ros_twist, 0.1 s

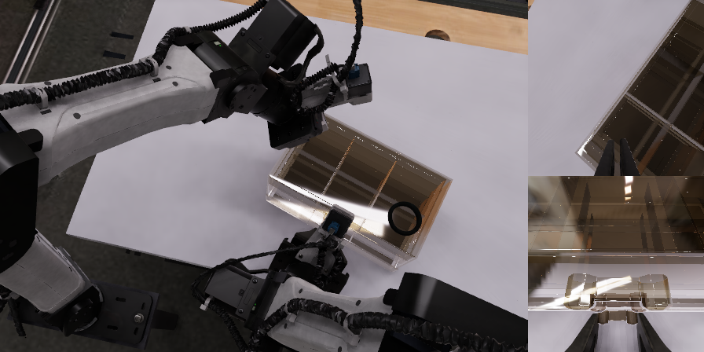R 168 -103 23, 75 -26 -61, -33 -95 0, 35. L 314 -61 119, 20 -58 -79, -95 -31 -1, 6. Camera 14 -40 709, 33 7 -94, 20 -98 0

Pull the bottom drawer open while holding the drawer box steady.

right_twist: {linear: {x: -0.048, y: 0.018, z: 0.003}, angular: {x: 0.15, y: 0.35, z: -0.01}}
right_gripper: {position: 0.033}
left_twist: {linear: {x: 0.000, y: 0.000, z: 0.000}, angular: {x: 0.00, y: 0.00, z: 0.00}}
left_gripper: {position: 0.006}
